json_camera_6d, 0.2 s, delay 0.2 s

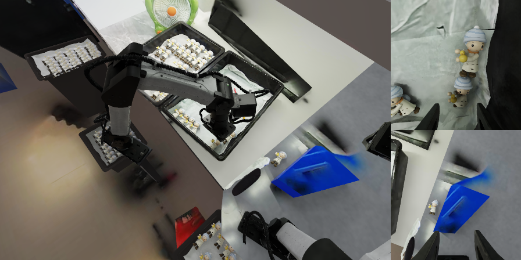R 423 36 429, 23 3 97, 85 49 -22, 43. L 84 19 701, 6 48 87, 64 65 -41, 46. Camera 715, 0 -43 -90
{"right": {"position": [0.423, 0.036, 0.429], "rotation": [0.477, -0.874, -0.092, 0.847, 0.486, -0.216], "gripper": 0.043}, "left": {"position": [0.084, 0.019, 0.701], "rotation": [0.766, -0.585, 0.267, 0.640, 0.652, -0.407], "gripper": 0.046}}

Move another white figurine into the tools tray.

{"right": {"position": [0.422, 0.036, 0.429], "rotation": [0.477, -0.874, -0.094, 0.847, 0.485, -0.216], "gripper": 0.042}, "left": {"position": [0.087, 0.033, 0.716], "rotation": [0.765, -0.576, 0.288, 0.642, 0.649, -0.409], "gripper": 0.047}}
